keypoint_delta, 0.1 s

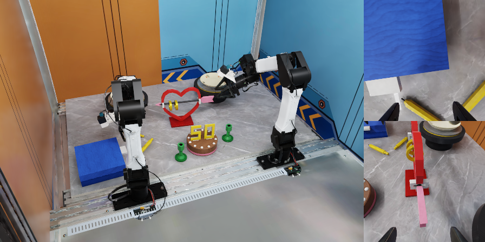R 171 767 1241, -87 49 -2, -6 -6 100, 60. L -241 830 1006, -19 98 -7, -21 3 98, 62. Camera 920, 0 60 80, 100 0 0

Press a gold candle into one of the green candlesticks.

R500500500500500505500500496 L473506549580505495534505520
